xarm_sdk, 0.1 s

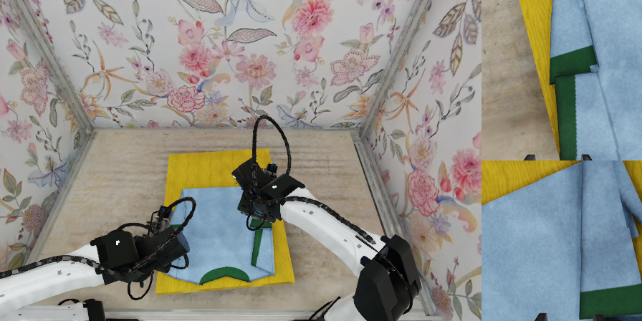R 290 -104 161, 43 11 -89, -25 -94 -23, 28. L 180 148 147, 58 5 -81, -18 -96 -19, 28. Camera -133 -64 877, 64 0 -77, 0 -100 0
right.set_servo_cartesian([290.4, -104.5, 161.2, -165.3, -22.4, -20.6])
right.set_gripper_position(260)
left.set_servo_cartesian([180.2, 148.2, 147.5, -166.7, -33.7, -18.1])
left.set_gripper_position(260)

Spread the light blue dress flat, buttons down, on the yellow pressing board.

right.set_servo_cartesian([284.5, -110.9, 156.3, -167.7, -20.8, -19.5])
right.set_gripper_position(249)
left.set_servo_cartesian([178.6, 155.3, 144.5, -165.2, -32.7, -18.3])
left.set_gripper_position(256)
